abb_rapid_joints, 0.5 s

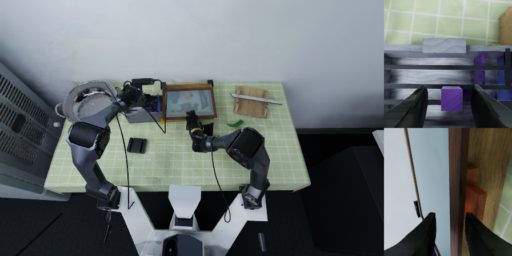R joints 52 108 -43 52 -43 69, 360 -35 90, 87 24 -44, -45 -3 -89, 26. L joints -18 104 -73 14 37 -32, 431 193 116, 46 3 -89, 8 -100 1, 40. Camera -142 -29 938, 46 -2 -89, 0 -100 2
T_ROB_R: MoveAbsJ [51.7,108.5,-43.3,52.3,-42.7,69.5], vmax, fine, tool0;
T_ROB_R: g_MoveTo 25.5;
T_ROB_L: MoveAbsJ [-17.7,103.8,-73.1,13.8,37.5,-32.4], vmax, fine, tool0;
T_ROB_L: g_MoveTo 40.1;

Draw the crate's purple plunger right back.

T_ROB_R: MoveAbsJ [51.7,108.5,-43.3,52.3,-42.6,69.3], vmax, fine, tool0;
T_ROB_R: g_MoveTo 25.2;
T_ROB_L: MoveAbsJ [-17.7,103.8,-73.1,13.8,37.5,-32.5], vmax, fine, tool0;
T_ROB_L: g_MoveTo 7.0;
